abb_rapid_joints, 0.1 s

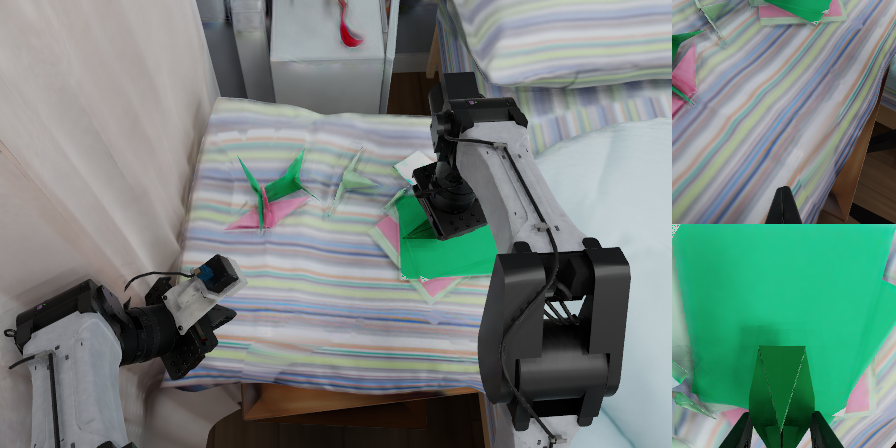R joints 1 123 101 -66 0 72, 421 -134 59, 3 0 -100, -95 -31 -3, 38. L joints 28 90 56 -54 45 88, 288 158 96, 35 -62 -71, -87 -49 0, 0. Camera 71 34 793, 44 -3 -90, -5 -100 0
T_ROB_R: MoveAbsJ [0.6,123.1,100.9,-66.0,0.1,72.5], vmax, fine, tool0;
T_ROB_R: g_MoveTo 38.3;
T_ROB_L: MoveAbsJ [28.0,90.5,55.6,-53.6,45.0,88.1], vmax, fine, tool0;
T_ROB_L: g_MoveTo 0.0;

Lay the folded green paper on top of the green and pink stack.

T_ROB_R: MoveAbsJ [-1.2,125.2,102.7,-67.1,0.2,69.8], vmax, fine, tool0;
T_ROB_R: g_MoveTo 36.5;
